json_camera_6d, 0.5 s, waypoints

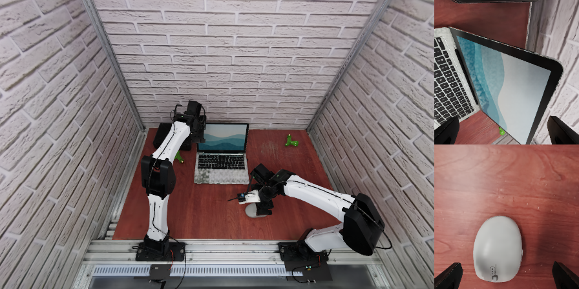R 180 275 818, -22 62 75, -10 -78 61, 93. L -74 -71 936, 24 9 97, 3 -100 9, 93. Camera 879, 2 -64 -77
{"right": {"position": [0.180, 0.275, 0.818], "rotation": [-0.969, -0.059, -0.239, -0.103, -0.782, 0.614], "gripper": 0.093}, "left": {"position": [-0.074, -0.071, 0.936], "rotation": [-0.969, -0.011, 0.245, 0.033, -0.996, 0.088], "gripper": 0.093}}

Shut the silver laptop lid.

{"right": {"position": [0.184, 0.281, 0.814], "rotation": [-0.972, -0.060, -0.227, -0.104, -0.758, 0.644], "gripper": 0.093}, "left": {"position": [-0.079, -0.072, 0.935], "rotation": [-0.973, 0.006, 0.232, 0.017, -0.995, 0.097], "gripper": 0.093}}
